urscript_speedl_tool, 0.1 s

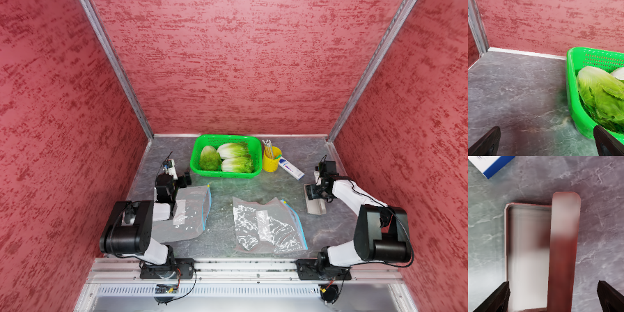R 413 811 424, 22 92 31, 97 -22 -3, 83. L -264 757 515, -2 30 95, 99 -12 6, 93. Camera 882, 0 78 63, 100 -1 0

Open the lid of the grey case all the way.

speedl(in_tool([-0.003, 0.009, 0.003, 0.03, -0.01, 0.03]), a=5) # right
rq_move(27) # right
speedl(in_tool([0.000, 0.000, 0.000, 0.00, 0.00, 0.00]), a=5) # left
rq_move(0) # left
